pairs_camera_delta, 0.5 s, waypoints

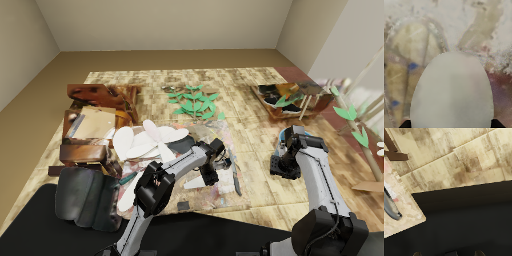R 350 189 710, 5 58 82, 95 22 -21, 44. L 84 244 846, 16 65 74, 31 68 -67, 65. Camera 838, 0 -66 -75

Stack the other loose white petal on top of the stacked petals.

R: position x=+0 y=+0 z=+0 grip=+1 | L: position x=-209 y=+4 z=-25 rotation rx=+3.0 ry=-20.6 rz=-24.2 grip=-4
